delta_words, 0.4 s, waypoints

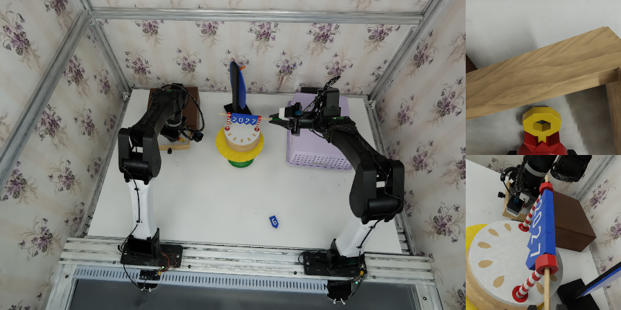R 130 716 555, -93 26 24, 10 -45 89, 11. L -246 880 597, -20 98 6, -31 0 -95, 29. Camera 950, -1 86 50, 100 1 0

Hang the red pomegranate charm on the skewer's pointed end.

R left 2 down 3 tipnear 1 tipright 2 close 11 L right 1 up 24 near 11 tipnear 3 tipright 1 close 7
